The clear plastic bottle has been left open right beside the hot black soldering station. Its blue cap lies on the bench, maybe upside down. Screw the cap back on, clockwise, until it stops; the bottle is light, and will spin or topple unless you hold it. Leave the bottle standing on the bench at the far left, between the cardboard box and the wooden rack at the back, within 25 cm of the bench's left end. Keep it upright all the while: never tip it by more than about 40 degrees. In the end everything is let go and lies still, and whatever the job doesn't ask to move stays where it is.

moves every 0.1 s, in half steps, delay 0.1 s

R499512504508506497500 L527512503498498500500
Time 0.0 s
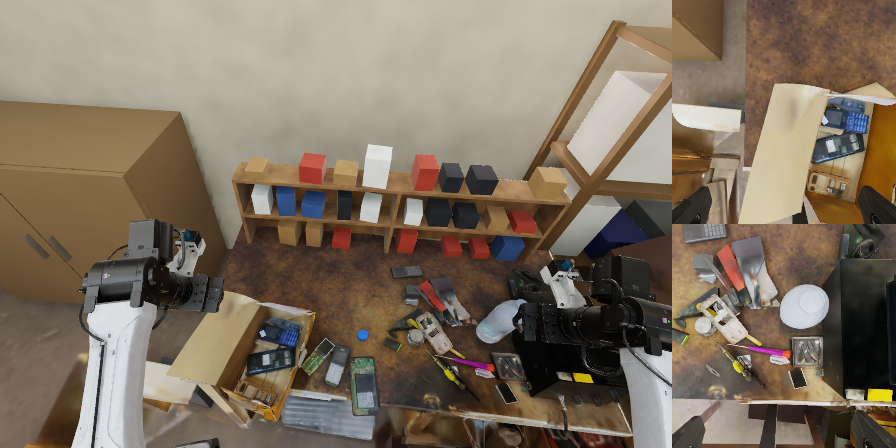C546 R609652328501588547600501496094 L434652340502589546600501493095

R496522509515512491500 L554522508496496499500
R492528512522518488500 L577530512496494499500
R493516519530520486500 L578526516498490498491
R501510526534524486500 L573526519500484500491
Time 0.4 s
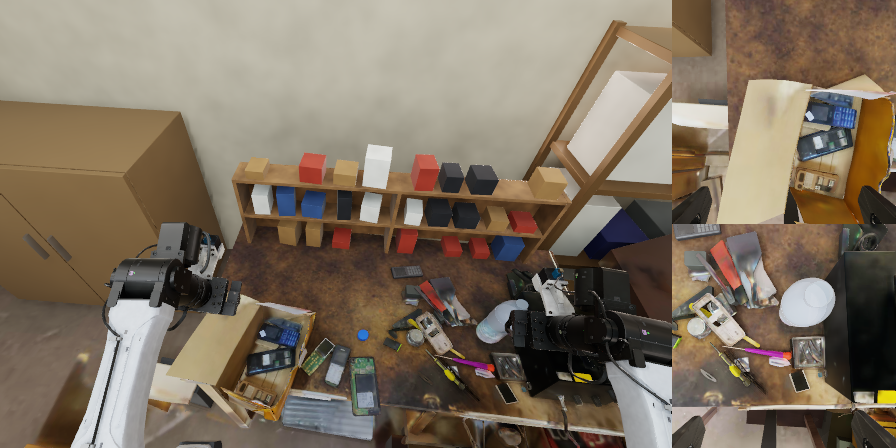C546 R607659327505587549600498493094 L443657341504591542599500490093

R505510530536528485500 L571526522500482500495
R506510531536528485500 L571530524498480500495
R508508531536528485500 L571532524498480500495
R510504531538530485500 L571532524498480500500
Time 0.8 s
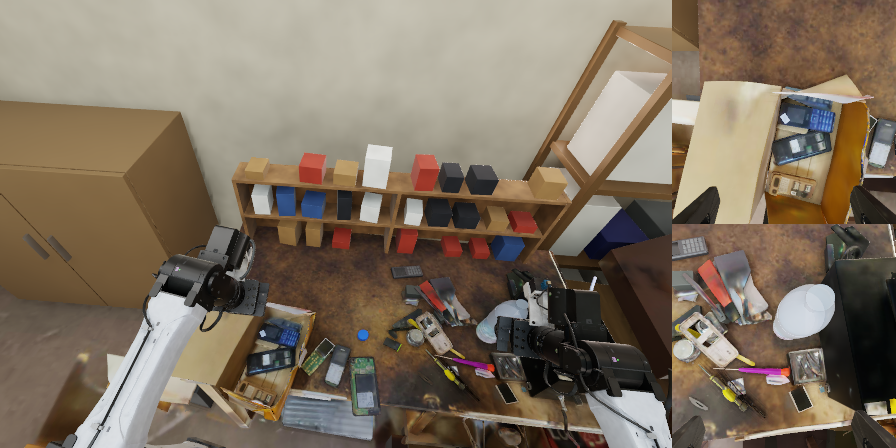C546 R605665329517579559598492482094 L459662343502592539600500493082

R507504529538530485500 L573532521500480500495
R507504527538530485500 L573530521500482500495
R509502527540530485500 L575530523500482500500
R512490522533526490500 L548518520502484500500
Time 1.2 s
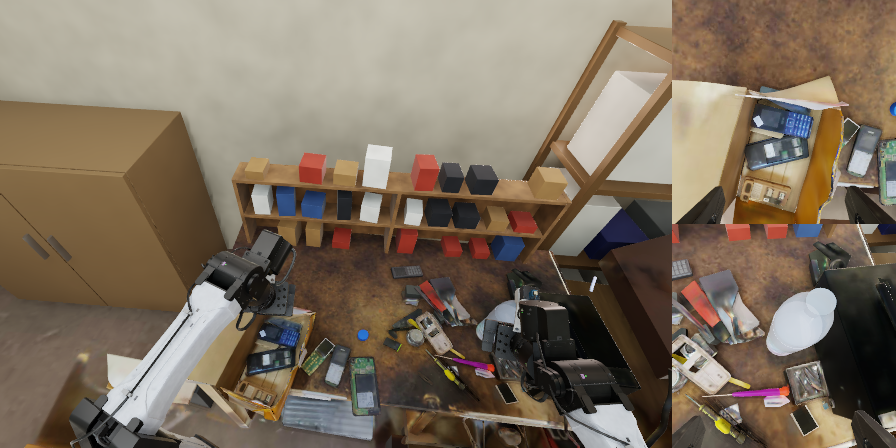C546 R604671332528571565596488473094 L470668344501593536600501496078

R512490522533526490500 L551512521502484498495
R510492523535526490500 L557506522504486497495
R506506519536526487500 L577512523504488497500
R505508517536528487500 L585522519502488500495
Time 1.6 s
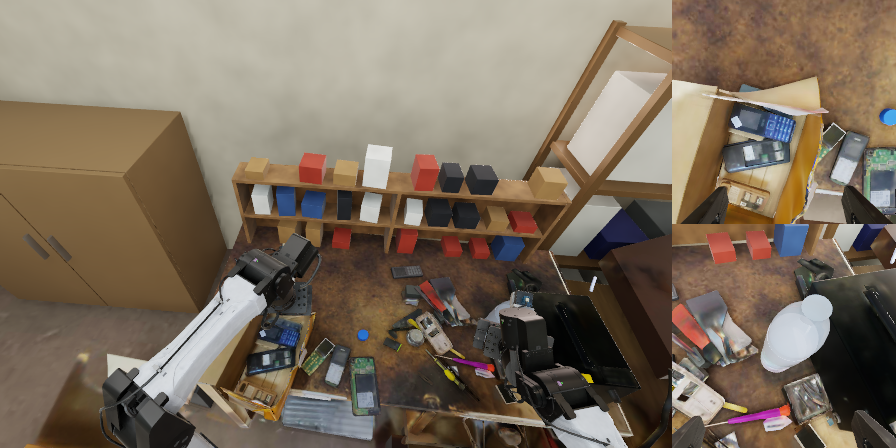C546 R604674334538561570592485463094 L480673346499594534600501501074

R506500519540530487500 L583524520500486500495
R506496521542530486500 L581520522502486500500
R506502521540532487500 L579518522502486498494
R508502519540532487500 L579520518500486500494
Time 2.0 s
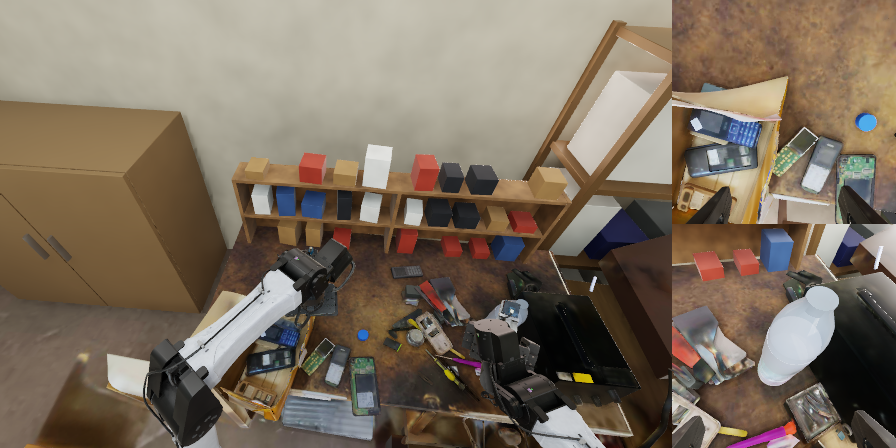C546 R603680336549549573587483453094 L494678348498595531600501504068

R505500517541530489500 L579522518498486500500
R505500515543530488500 L578528514496488501495
R504500513543530490500 L573532511494488503495
R504500513541528491500 L566534506492488503500
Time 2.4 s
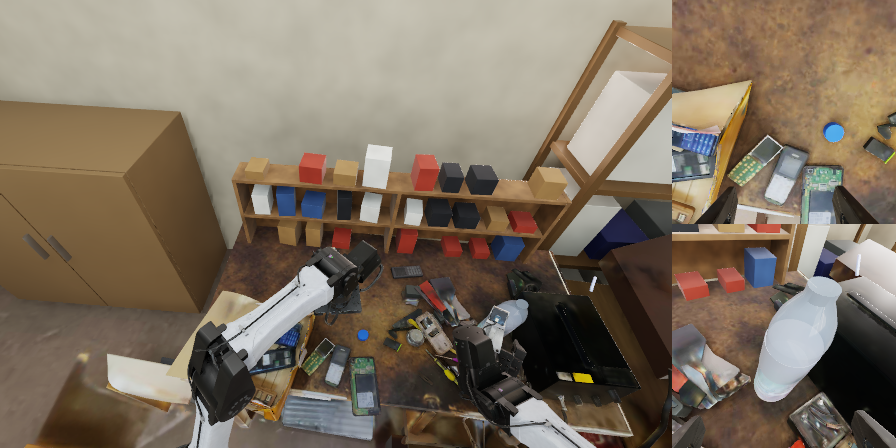C546 R602686339561533572579483441094 L510684352498596529600499509060

R504500511541526491500 L562544505490490502500
R504500509541526491500 L553554503484492503500
R503498506537522491500 L542554498482492503500
R503494504533520494500 L534566496478494502500
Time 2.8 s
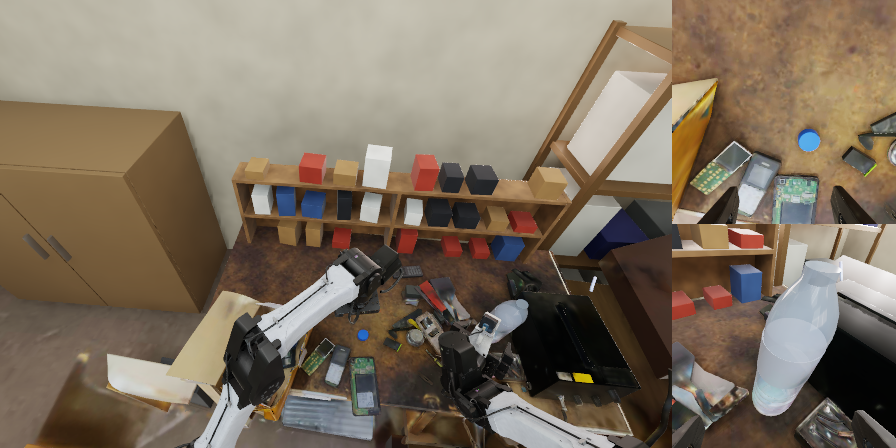C546 R602691341569522569572486433094 L519691355498597526599499512060

R504492501534520496500 L525574491474496501500
R502496502530518495500 L521576490471498499500
R502496498522514496500 L513552494480498500500
R502492498520510498500 L507544493482498499500
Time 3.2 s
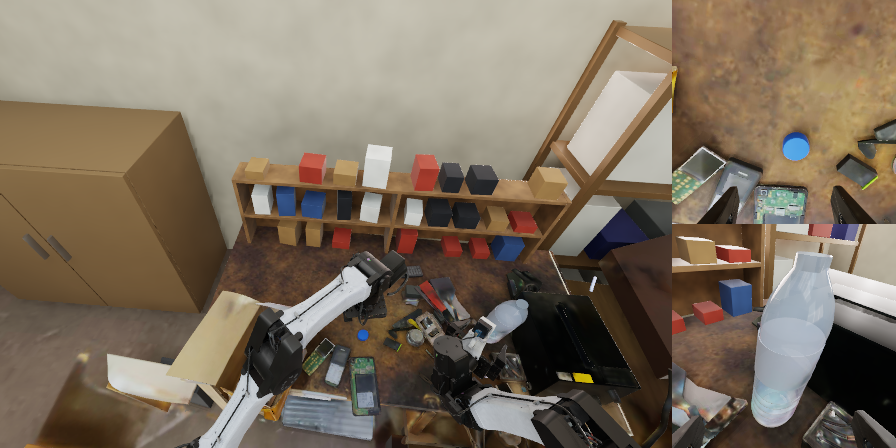C546 R603695342575511565566490426094 L525704355497599514599501513060

R502488498520510500500 L502536498483498497500
R501498496516508497500 L502538500483498497500
R501502496509508496500 L502540502484500499500
R501496494510506498500 L502536500486500501500
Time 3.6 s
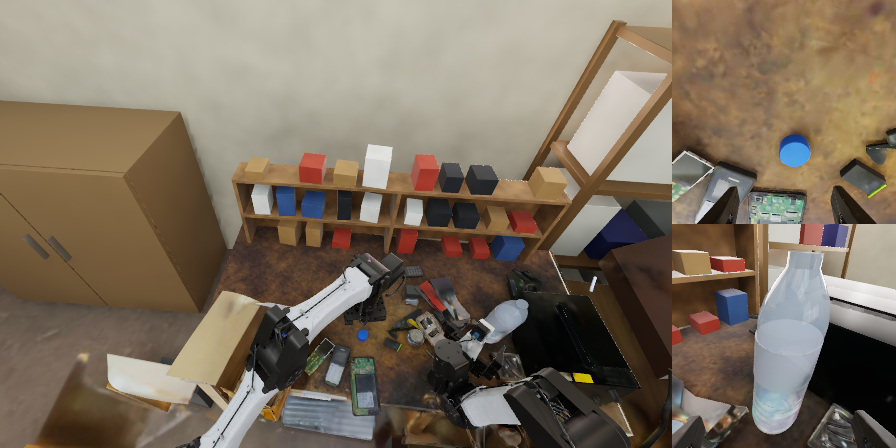C546 R603695342577506563564494423094 L525709355499600507599500515060

R499492496510506500500 L502528498488502500500
R499496496508506499500 L502522498490502500500
R499502496506504497500 L500520498490502500500
R499502496504504497500 L500522500490502500500
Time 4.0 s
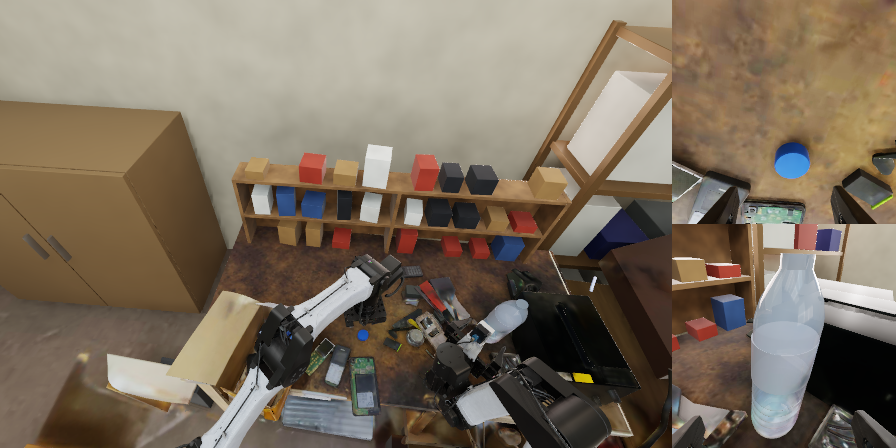C546 R604695342578503562562497422094 L526712355500600504599500515060

R497500496506504499500 L498524498490502502500
R499498494 L498520498492502501500
R497500496 L495512497494502501500
R497498496 L497506496
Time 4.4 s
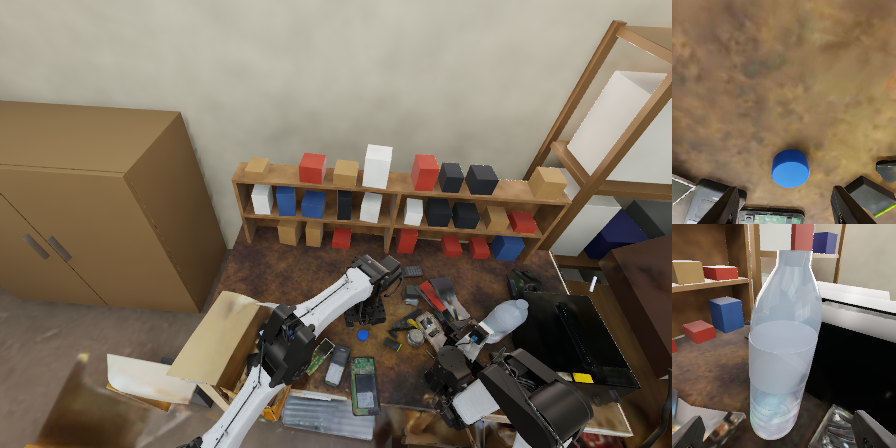C546 R604695342579501561561498421094 L526714355500600501599500515060

R497500496 L495506497
R496502499 L493506497
R496504499 L493506497494502503500
R496504499 L493506495494502503500
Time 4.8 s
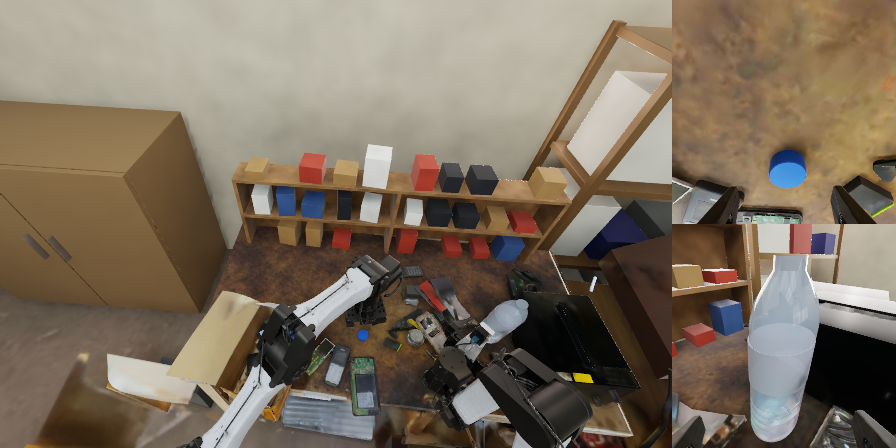C546 R604695342580501561561499420094 L527714355501600501599499514060

R496504499 L493506495
R496504499 L493506495494500503500
R496504499 L491506496494500503500
R496504499 L491508496494500503500
R496504499 L491506496495500505500
L493508495495502505500
L493506495495502505500
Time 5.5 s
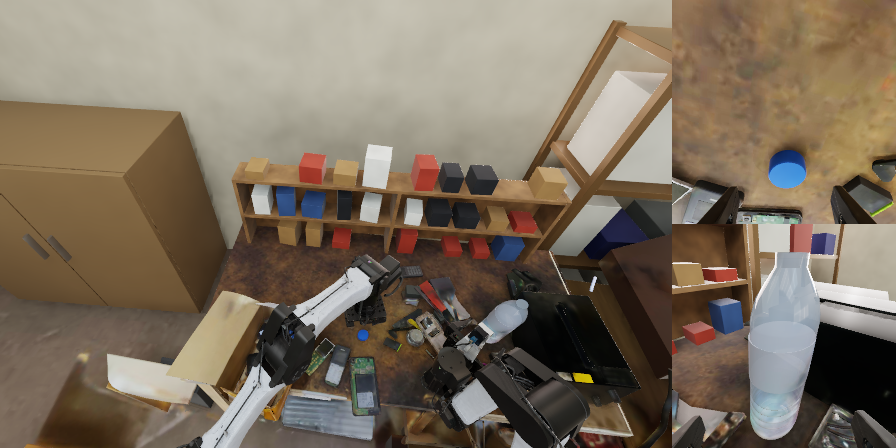C546 R603695342580501561561498420094 L527714356501600501599499514060

L491508496495502505500
L491508494495502505500
L491508494495502505500
R524498518 L496516487495500505490
R549498536 L502526477495500505490
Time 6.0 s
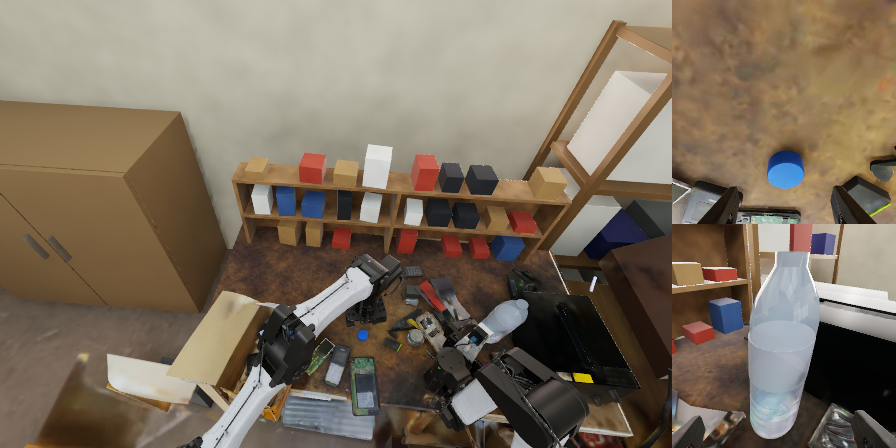C546 R604695342580501560560498420094 L527714356502600502599498514055

R561498546500502500500 L505532473495500505495
R558498552 L504530477
R542498551 L509518482
R535500547498494498500 L508514488
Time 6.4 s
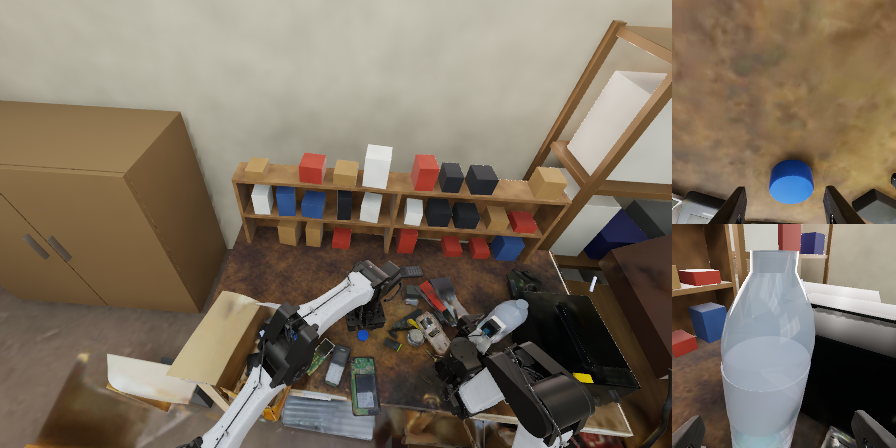C546 R613695347583501556556499417094 L527720354499600499599501514051

R525502536498494498500 L504506491
R522502531498494498500 L503504491
R519502527498494498500 L502504489
R521500525 L500506488
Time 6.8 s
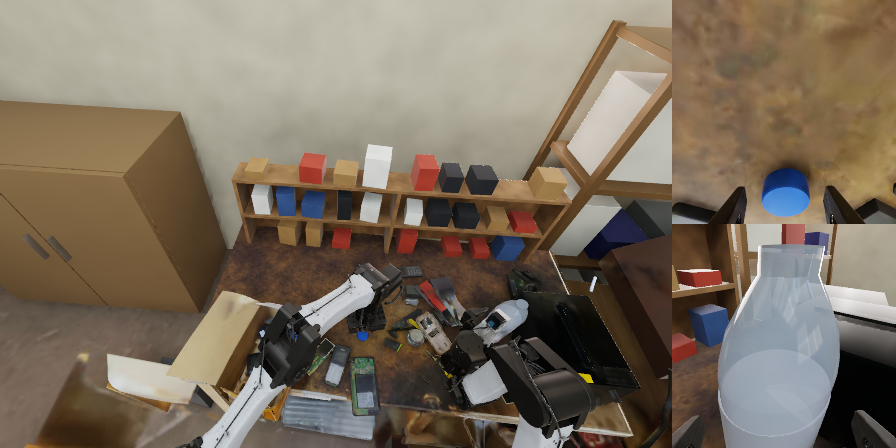C546 R618695351582501557557498418094 L527722354500600500599500514051

R518500523 L500504488
R518498521 L500504488
R518500521 L500502488
R518500521 L498504486
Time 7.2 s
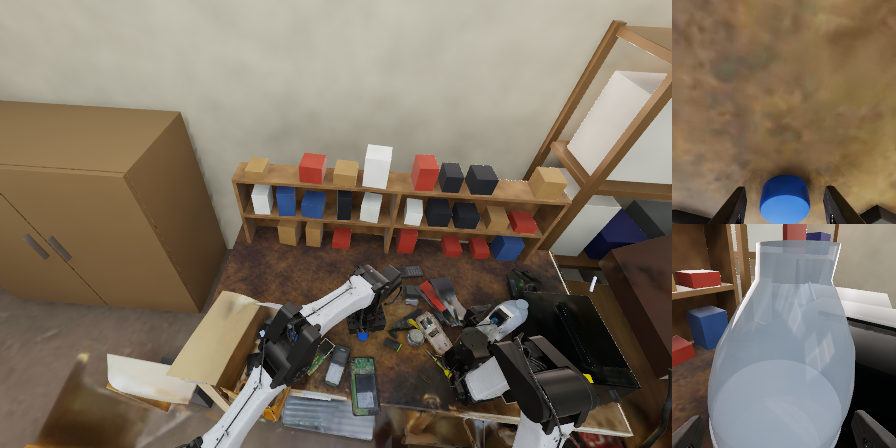C546 R620695353582501557557498418094 L528723354500600501599499514051

R516502520 L498504486
R511500516 L500500488
R506500513 L500496490
R504500509 L500496488
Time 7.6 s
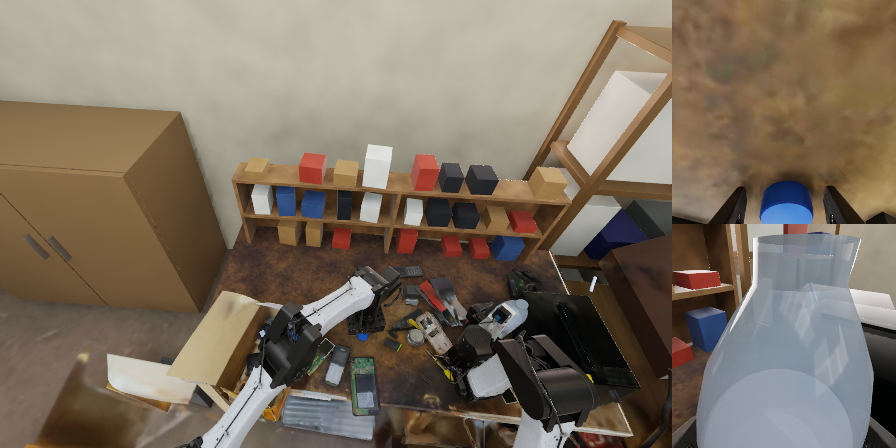C546 R622695355582501557557498418094 L527724354500600500599500514051

R504500509 L500496488
R504500509 L500496488
R505500507 L498496486
R505500507 L498496486
R505500507 L499496486
R505500507 L500494488
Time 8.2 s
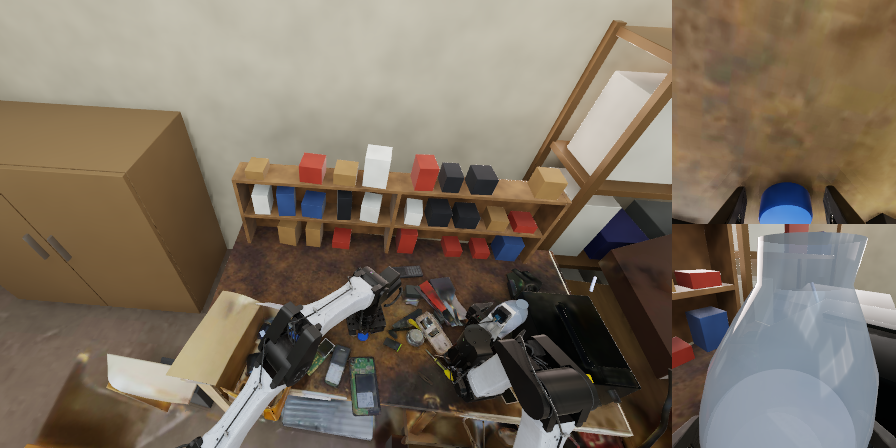C546 R622695355582501558558498418094 L527724354500600500599500514051

R505500507 L500494488
R503500508 L500494488
R501500506 L500494488
L500494488
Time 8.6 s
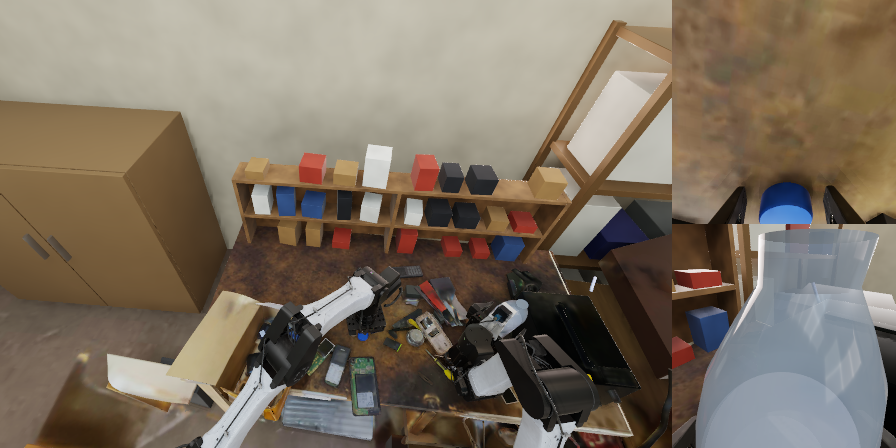C546 R622695356581501558558498419094 L527724354500600500599500514051

L500494488
L500494488
L498494488
L498494490
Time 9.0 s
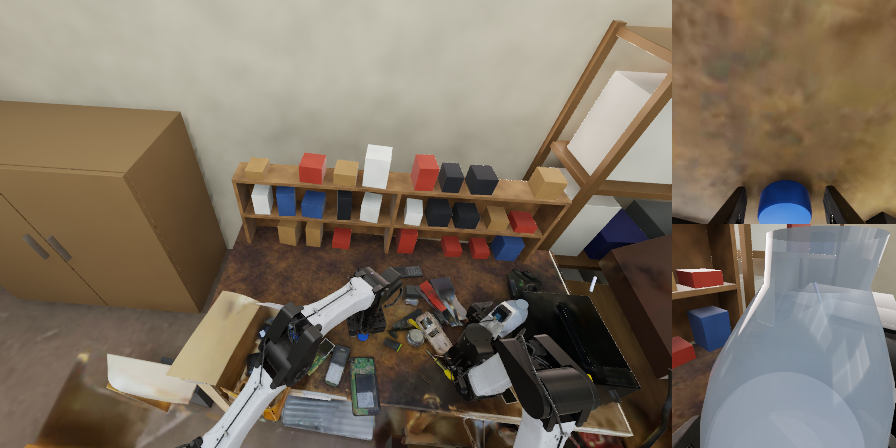C546 R622696356581501559559498419094 L528724353500600500599500514051

L497494494
L497494496
L498494498
L498494498
R500500500500502500486 L499492496
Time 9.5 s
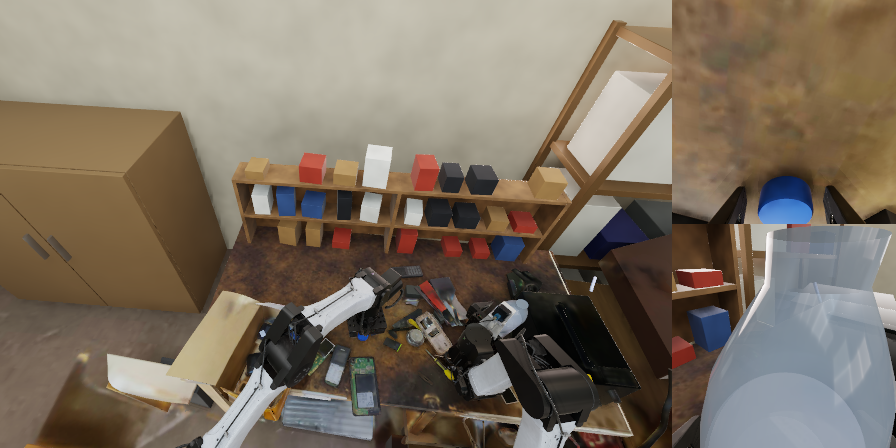C546 R622696356581501559559498419094 L528724353499600500599501514051

R500500500500502500486 L501492494
R500500500500502500460 L501492496500500500460
R502500498500502500460 L501492496500500500460
R502500498500502500460 L500492498500500500470
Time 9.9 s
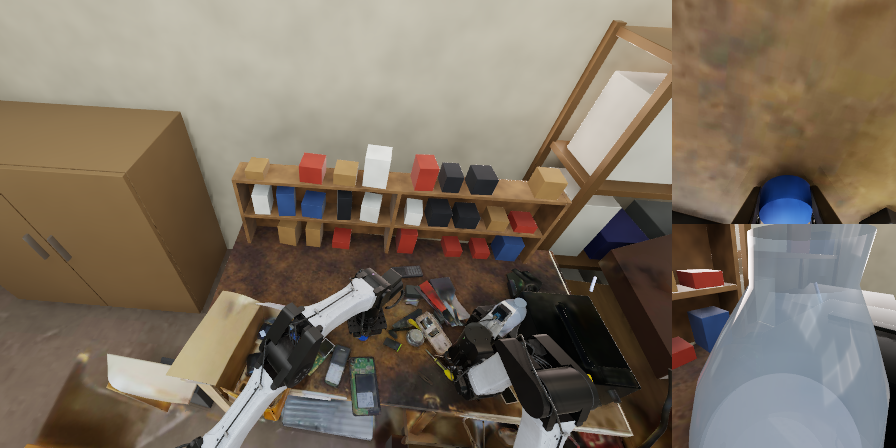C546 R622695356581501559559498419065 L528724352499600499599501514031

R500500498500502500460 L502492498500500500471
R500500498500502500460 L500492500500500500471
R500500498500500500460 L500492500500500500471
R498456498 L498458498504500499490
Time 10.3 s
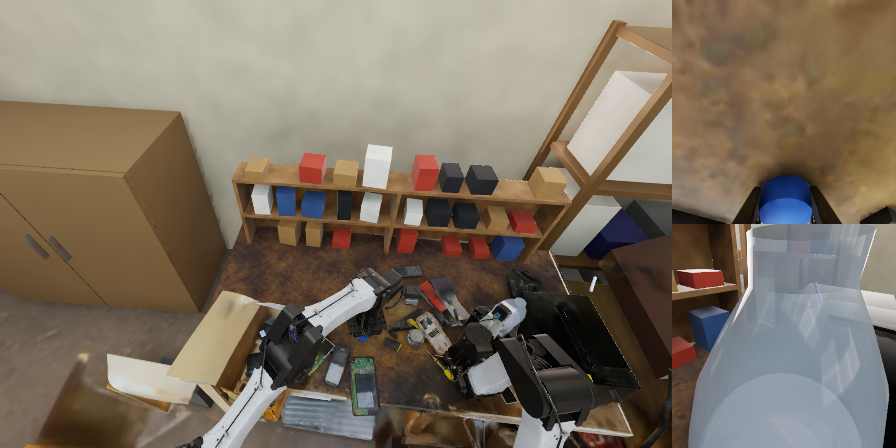C546 R622695356581501559559498419064 L528724352499600499599501514031

R495412497 L495426495
R489380496502498500490 L493394495508500499490
R482370499504494499490 L493368495512500498490
R467412500495486495490 L489362494514500499490
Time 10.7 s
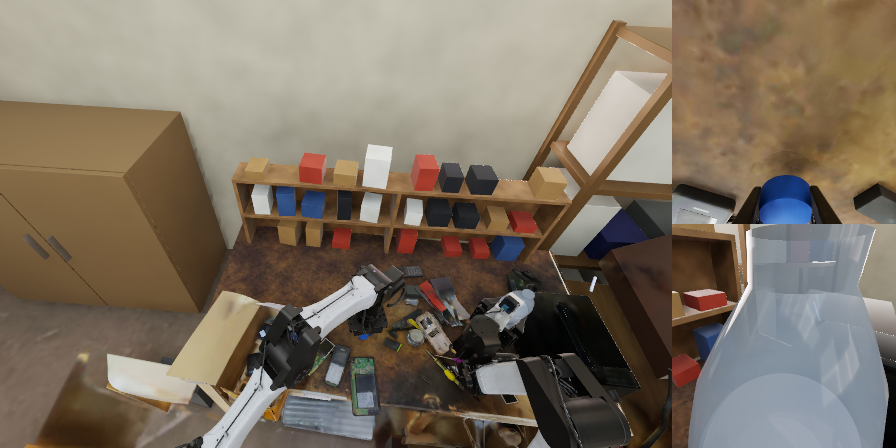C546 R622682356581499559559501419064 L528718351499600499599501514031

R452452503488478490490 L482372491513500504490
R454480502488478490490 L478408490507500507490
R442488502492470489490 L471426487504486501490
R431490498496460489490 L467440484501472496490
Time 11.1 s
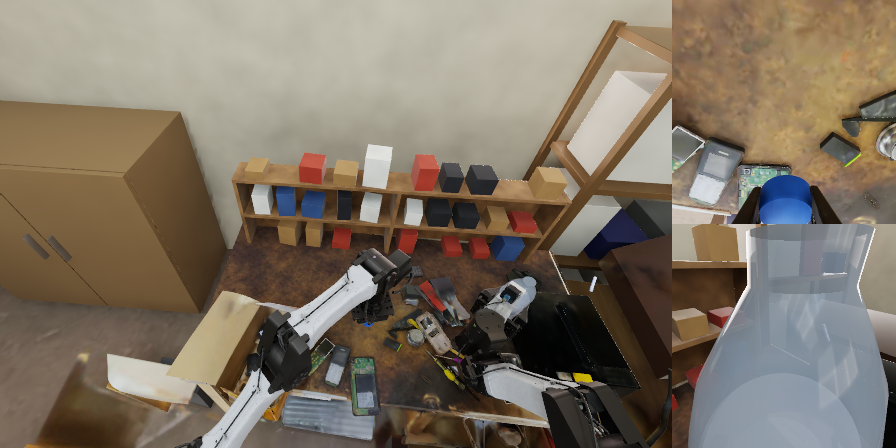C546 R617673357575498566566496425064 L529699351502600506599497515031

R414490497499450486490 L465438484502462487490
R407484501503446485490 L472422491504454479490
R403480501508444486490 L481416497508452474490
R401476502510442486490 L486420502507450472490
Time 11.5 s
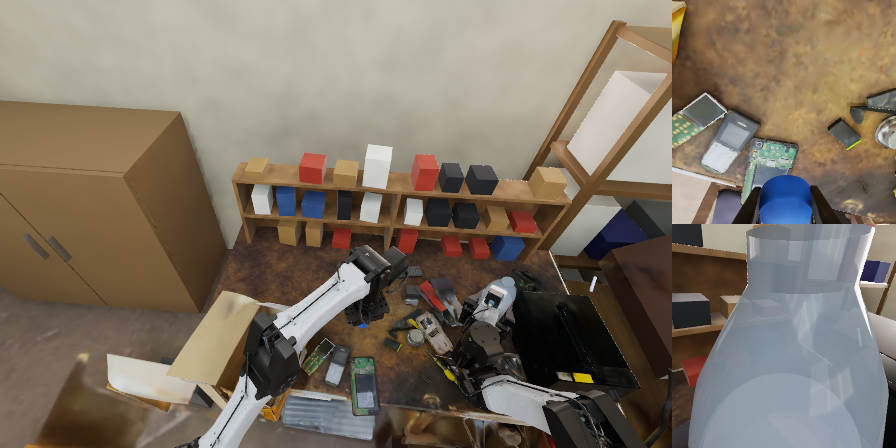C546 R606676357559498581580487441064 L524691347504600506595494530031

R402474499512442488490 L484430501505450473490
R400470498512442488490 L484434499503448473490
R398470496512442488490 L484430501505448473490
R397472494512440488490 L484426503505448471490
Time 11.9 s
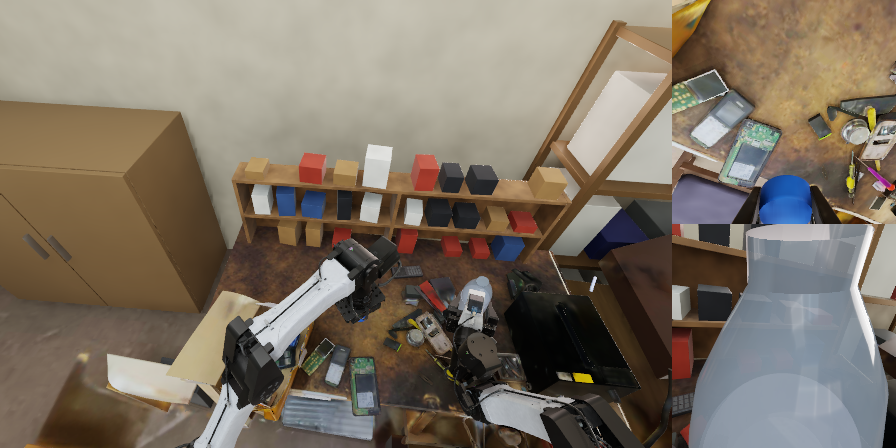C546 R592677359535496594592481465064 L522681346513598511584483551031

R397472492512440488490 L484428501505448473490
R397474492510440488490 L484428501505448473490
R395474491510440488490 L484430501505450473490
R394474489510440488490 L482432501505450473490
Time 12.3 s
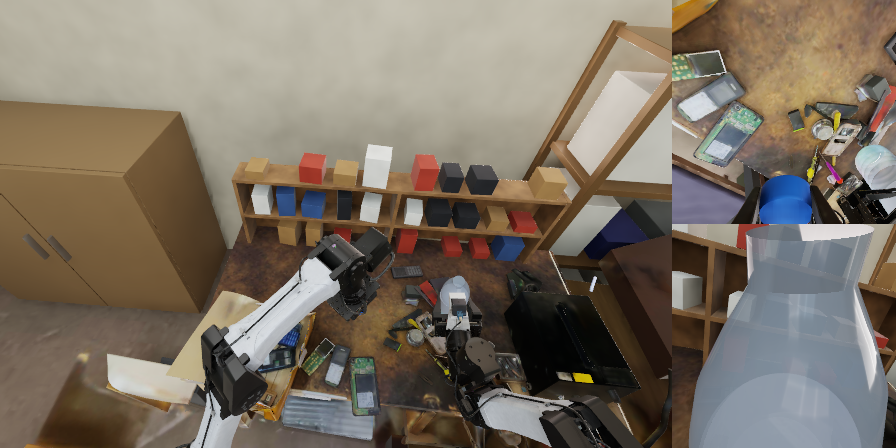C546 R578677360508495600596475491064 L520670344522596518567472568031

R394476487510438488490 L480432502505450473490
R392478487508438488490 L480430502505448473490
R390480489508438488490 L485450507504462479490
R389480492506438487490 L490470510504474487490
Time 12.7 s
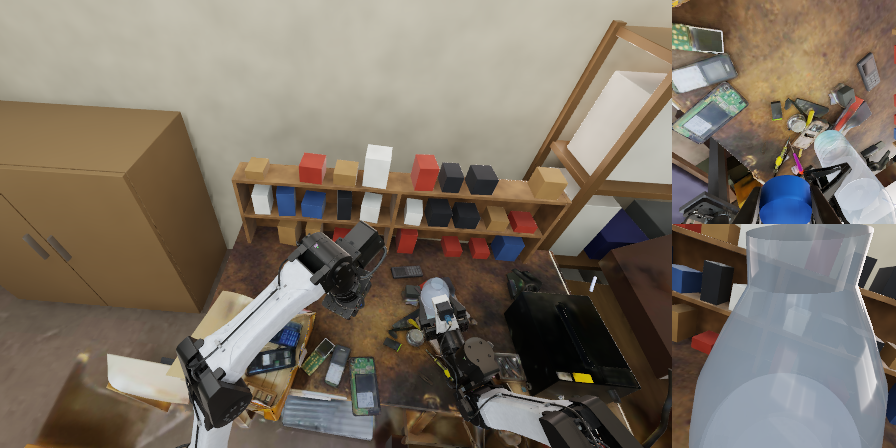C546 R565676359479495598593469518064 L518661342529593525547464581031

R387486492506438487490 L494486513505486493490
R388488490503438485490 L495492515506490497490
R388496486503440485490 L495492515506494497490
R389500483504442487490 L494490513506496497490
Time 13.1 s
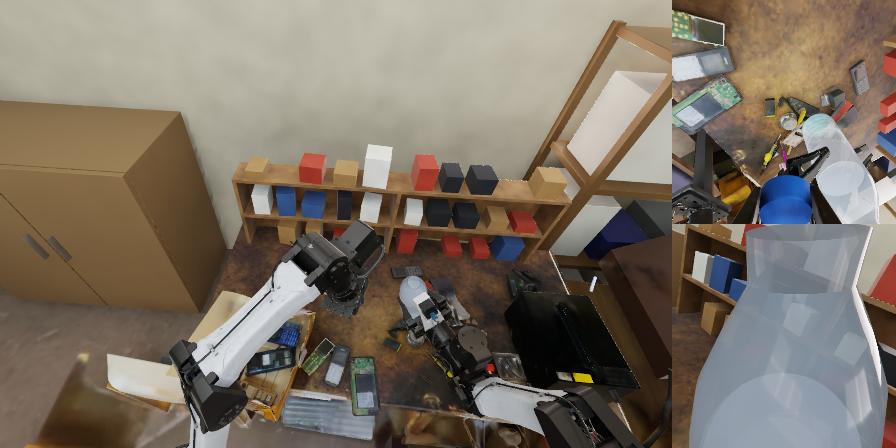C546 R549676360450497586581462546064 L517659342529592526539463584031

R391514481504452489490 L496490513506496497490
R397524480503462491490 L496492513506496499490
R413522479503472495490 L496492513506496499490
R430512484508484499490 L494490513506496499490
